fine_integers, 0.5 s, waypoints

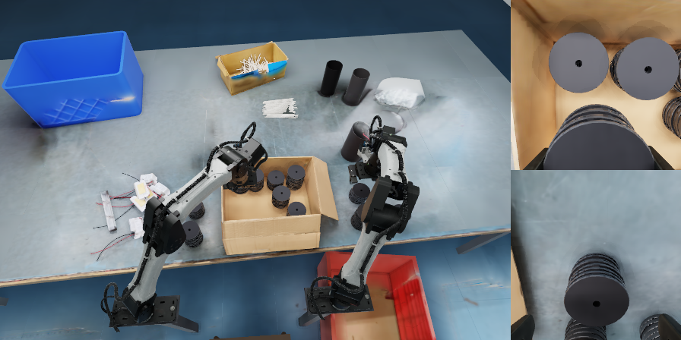R 385 -470 106, 7 -1 -100, 0 -100 1, 94. L 381 -9 149, 33 -1 -94, 2 -100 2, 67. Camera -125 -37 996, 55 -3 -84, -6 -100 0
38457,-46980,10619,31272,34,1070,9365,38080,-923,14889,30843,405,5227,6697

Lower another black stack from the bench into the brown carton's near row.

37034,-47053,8443,31512,42,-338,9370,37852,-1106,14178,31135,302,5379,2581
